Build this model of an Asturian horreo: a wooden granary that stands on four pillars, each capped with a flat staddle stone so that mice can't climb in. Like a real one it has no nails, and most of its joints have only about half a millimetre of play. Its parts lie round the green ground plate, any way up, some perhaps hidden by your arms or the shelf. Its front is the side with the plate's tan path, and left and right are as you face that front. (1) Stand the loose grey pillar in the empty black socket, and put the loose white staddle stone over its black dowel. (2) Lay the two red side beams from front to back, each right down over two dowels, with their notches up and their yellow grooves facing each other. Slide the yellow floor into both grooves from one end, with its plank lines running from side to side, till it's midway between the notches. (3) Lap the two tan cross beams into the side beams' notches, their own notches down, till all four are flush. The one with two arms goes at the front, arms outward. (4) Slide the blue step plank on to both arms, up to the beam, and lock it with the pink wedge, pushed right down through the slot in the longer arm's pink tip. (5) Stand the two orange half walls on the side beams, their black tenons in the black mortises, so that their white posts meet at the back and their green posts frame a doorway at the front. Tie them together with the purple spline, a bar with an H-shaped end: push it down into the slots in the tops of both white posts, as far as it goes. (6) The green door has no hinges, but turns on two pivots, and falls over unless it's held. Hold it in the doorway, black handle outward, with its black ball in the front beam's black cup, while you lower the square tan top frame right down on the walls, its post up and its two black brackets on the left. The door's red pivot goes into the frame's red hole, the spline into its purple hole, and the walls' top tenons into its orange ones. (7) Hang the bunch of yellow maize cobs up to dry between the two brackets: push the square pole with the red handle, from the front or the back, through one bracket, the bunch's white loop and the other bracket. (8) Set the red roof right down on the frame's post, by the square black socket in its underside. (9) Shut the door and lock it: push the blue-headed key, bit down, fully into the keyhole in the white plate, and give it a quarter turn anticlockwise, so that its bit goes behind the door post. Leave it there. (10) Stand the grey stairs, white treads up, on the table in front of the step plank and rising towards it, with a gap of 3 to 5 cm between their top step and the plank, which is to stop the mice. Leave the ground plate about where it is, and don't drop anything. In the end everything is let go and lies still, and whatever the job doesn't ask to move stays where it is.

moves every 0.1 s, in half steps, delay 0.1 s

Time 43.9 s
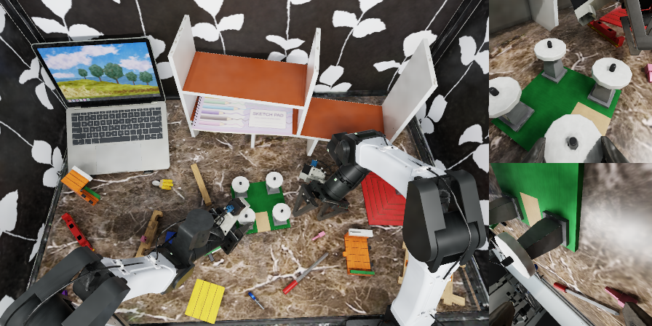C560 R543688318446574459577563512096 L504689318567546558566499425047

L500506496
L498506496
L500506496
L498506496
L498506496
L498506498
L498506498
L498504500498500502515
L500500500500500500515
L500500500500500500512
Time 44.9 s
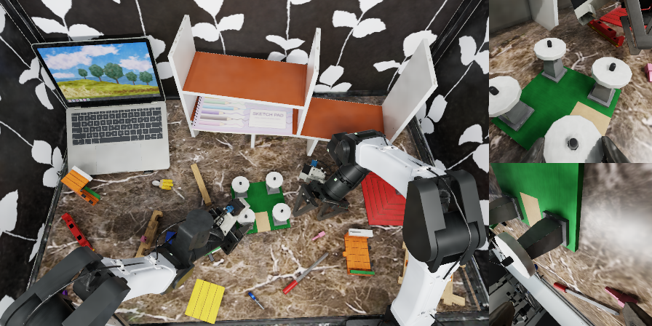C560 R543688318446574459577563512096 L504690318567547558566499425059

L502496500
L502492502
L502492504
L502492504
L502492504
L502492502
L502492502
L502492502
L502492502
L502492504
L502492502
L502492504
R517504521509514476460 L487498487496500502500
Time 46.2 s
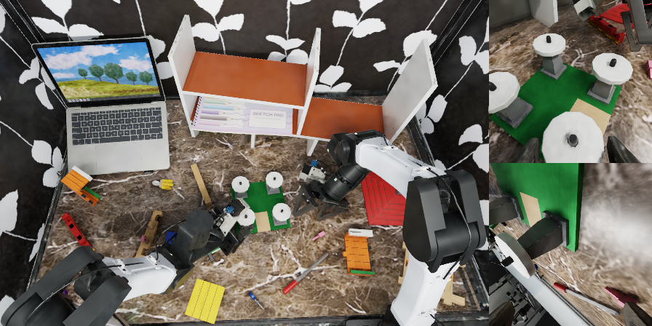C560 R543688318446574459577563512096 L504690318567547558566499425060

R536508540519528453460 L469502472492500506500
R554500569540546434460 L450500461489492513500
R565490586558558425480 L432504456487486521500
R571484598570566426492 L463498482496478538500
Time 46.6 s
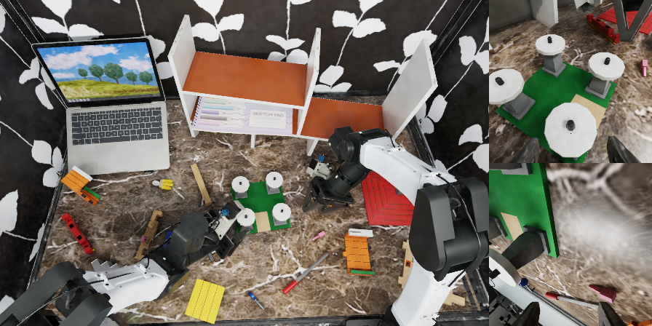C560 R549687324461589477591541506046 L499686314565548559567499426060

R574484608578572432500 L496494504503472554500
R580486612583576440500 L541494524516480569500
R586486611587578447500 L556484541528484578500
R581484597586572457500 L552510531530486584500
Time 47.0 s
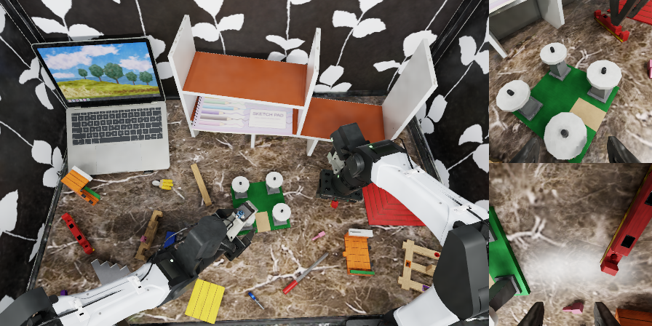C560 R559686333491598517598512485045 L508679316550555567569521431060

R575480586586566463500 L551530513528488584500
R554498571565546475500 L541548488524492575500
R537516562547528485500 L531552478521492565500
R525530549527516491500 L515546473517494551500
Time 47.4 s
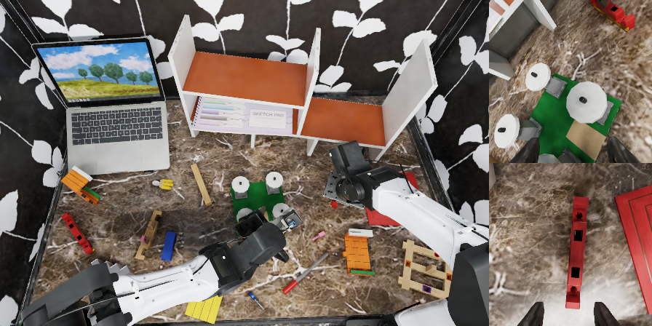C560 R568688339512590542594503467045 L521684314532560574557550435060

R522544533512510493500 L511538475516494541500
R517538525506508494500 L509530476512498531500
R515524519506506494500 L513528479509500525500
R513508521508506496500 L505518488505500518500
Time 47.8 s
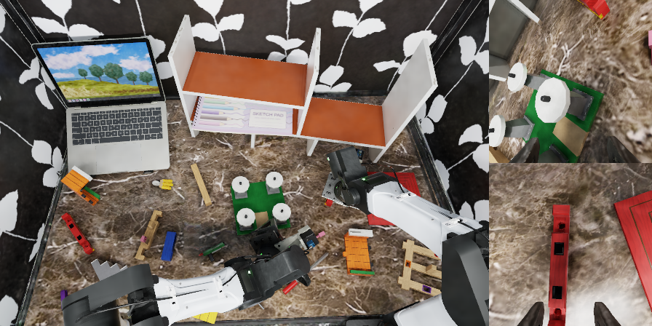C560 R568694340514589543594503465045 L525689309524559577548561437060

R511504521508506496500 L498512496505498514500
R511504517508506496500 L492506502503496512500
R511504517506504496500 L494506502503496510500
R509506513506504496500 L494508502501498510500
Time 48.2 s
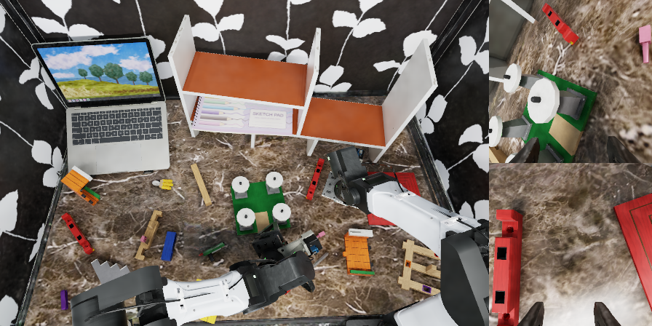C560 R569693342514588545593503465045 L525690309523559577547563438060

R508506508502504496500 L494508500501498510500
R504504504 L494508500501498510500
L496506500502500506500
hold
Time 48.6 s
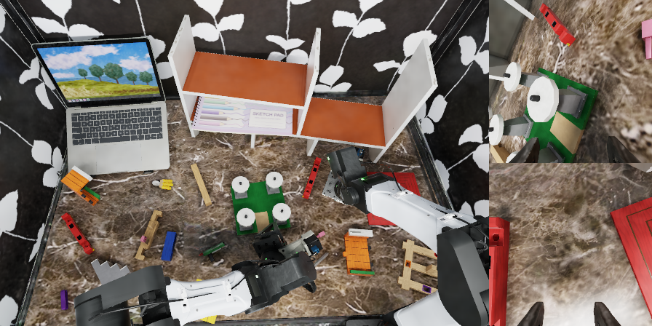C560 R570695343516587546593502463045 L525691309520559578545565439060

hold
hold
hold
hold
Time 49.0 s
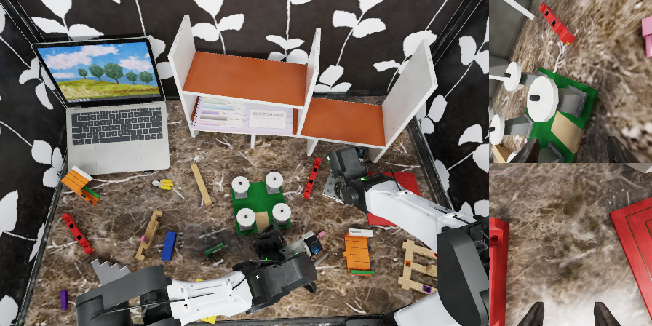C560 R570695343516587546593502463045 L525691309520559578544565439060

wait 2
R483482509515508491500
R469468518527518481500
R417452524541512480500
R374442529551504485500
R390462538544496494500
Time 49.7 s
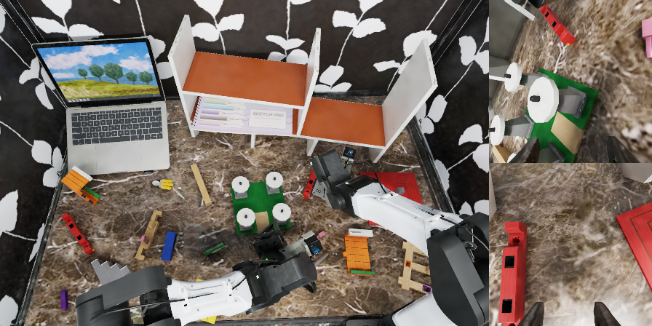C560 R558691344524579557593499462045 L525690309520559578545565439060

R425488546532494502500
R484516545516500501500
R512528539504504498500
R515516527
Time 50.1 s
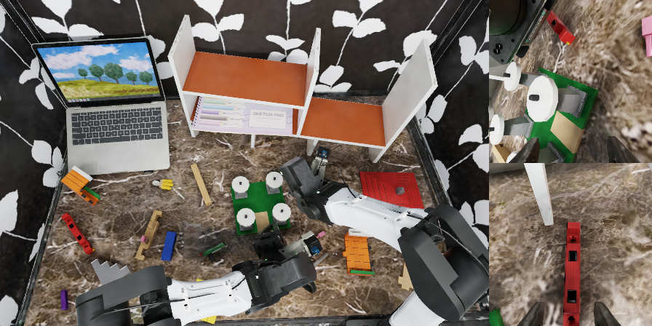C560 R550693348523573564593502464045 L525691309520559578545565439060

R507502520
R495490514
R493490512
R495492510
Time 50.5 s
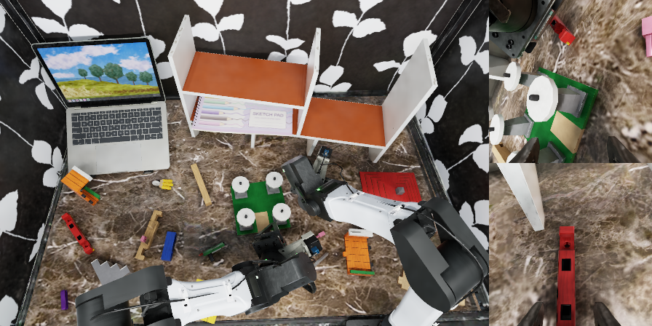C560 R551694349524573564593502463045 L525691309520559578545565439060

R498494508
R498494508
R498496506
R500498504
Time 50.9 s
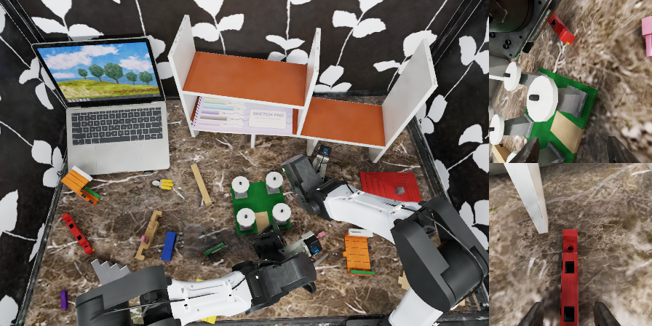C560 R550694350523572565593502464045 L525691309520559578545565439060

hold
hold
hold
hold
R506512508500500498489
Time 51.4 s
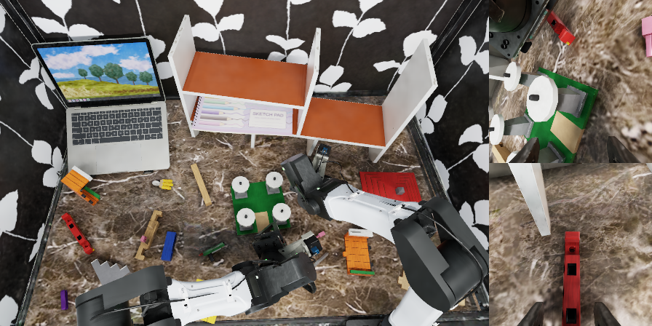C560 R550694351523572565593502464045 L525691309520559578545565439060

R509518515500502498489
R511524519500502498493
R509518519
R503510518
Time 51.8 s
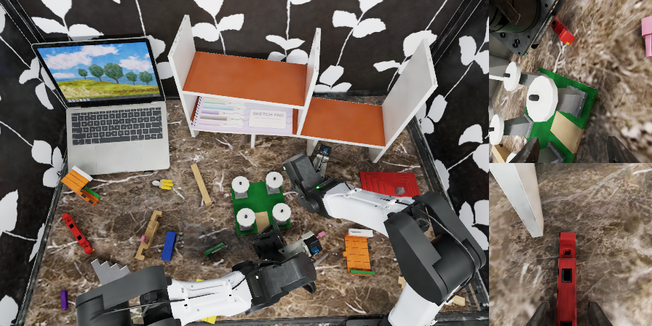C560 R553698352525572564593500463035 L525691309520559578545565439060

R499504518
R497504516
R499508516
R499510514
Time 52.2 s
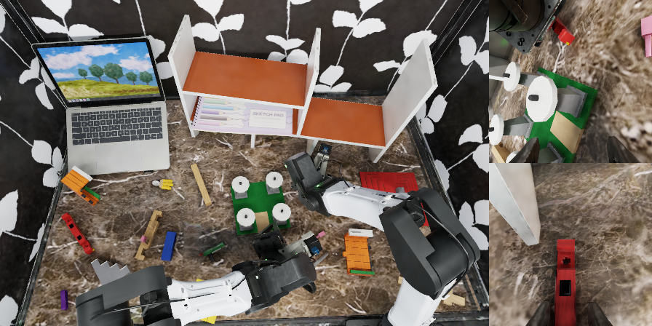C560 R553699355526572565593500463035 L525691308520559578545565439060

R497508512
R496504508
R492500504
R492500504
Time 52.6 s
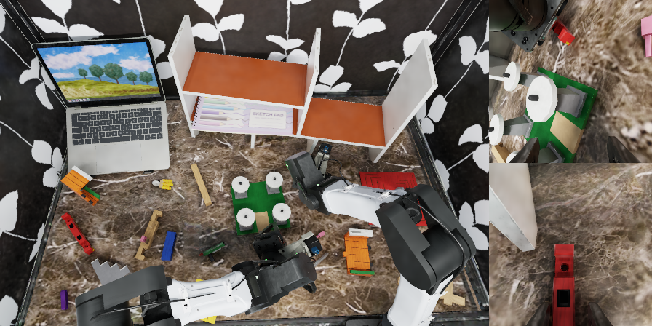C560 R554700356526571565593500462035 L525691308520559578545565439060

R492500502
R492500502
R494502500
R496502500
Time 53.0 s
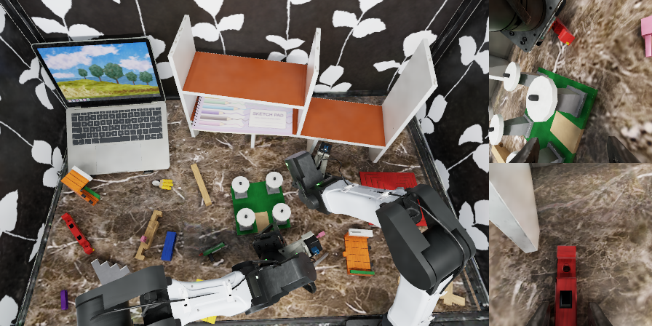C560 R554700356525571565593501463035 L525691308520559578545565439060

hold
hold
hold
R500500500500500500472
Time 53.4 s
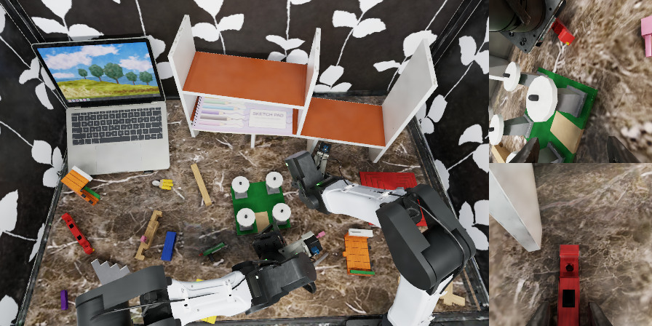C560 R553700356524572565593502463035 L525691308520559578545565439060

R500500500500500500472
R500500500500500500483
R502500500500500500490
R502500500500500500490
